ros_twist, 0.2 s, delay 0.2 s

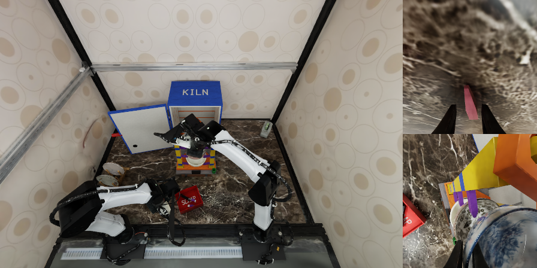R 313 4 249, 36 27 -89, 93 -21 31, 10. L 140 176 21, 19 15 -97, -67 75 -1, 31. Camera -145 -36 907, 64 0 -77, -1 -100 0

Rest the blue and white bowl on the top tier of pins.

right_twist: {linear: {x: 0.000, y: 0.000, z: -0.004}, angular: {x: 0.00, y: 0.00, z: 0.00}}
right_gripper: {position: 0.003}
left_twist: {linear: {x: 0.001, y: -0.002, z: 0.001}, angular: {x: -0.01, y: -0.01, z: 0.00}}
left_gripper: {position: 0.032}
